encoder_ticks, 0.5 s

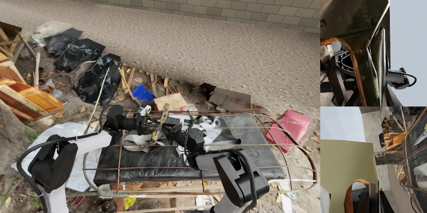R joints 18 97 33 62 -30 97, 383 -93 184, 66 76 -1, -10 7 -99, 13. L joints -30 113 70 44 66 -87, 344 -67 237, -9 -100 0, -7 1 100, 33. Camera -70 -59 830, 67 -3 -74, -2 -100 2
2253,3147,2421,2759,1701,3151,13,1706,3333,2842,2547,2794,1059,33

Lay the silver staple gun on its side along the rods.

2251,3141,2427,2750,1692,3139,0,1706,3339,2836,2569,2794,1047,31
